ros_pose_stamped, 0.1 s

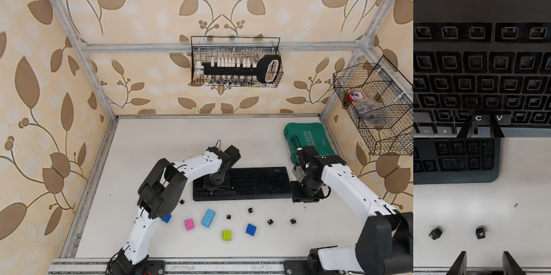R 221 -284 104, -1 0 -100, 0 -100 0, 36. L 309 24 26, 6 3 -100, 4 -100 -3, 18. Camera -123 52 905, 63 1 -78, 0 -100 -1
right_pose: {position: {x: 0.2210, y: -0.2842, z: 0.1038}, orientation: {x: -1.000, y: 0.000, z: 0.003, w: 0.002}}
right_gripper: {position: 0.0357}
left_pose: {position: {x: 0.3094, y: 0.0240, z: 0.0265}, orientation: {x: -0.999, y: -0.018, z: -0.029, w: 0.013}}
left_gripper: {position: 0.0175}

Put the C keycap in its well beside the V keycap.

right_pose: {position: {x: 0.2210, y: -0.2843, z: 0.1037}, orientation: {x: -1.000, y: 0.000, z: 0.003, w: 0.002}}
right_gripper: {position: 0.0362}
left_pose: {position: {x: 0.3106, y: 0.0225, z: 0.0417}, orientation: {x: -0.999, y: -0.016, z: -0.031, w: 0.007}}
left_gripper: {position: 0.0163}
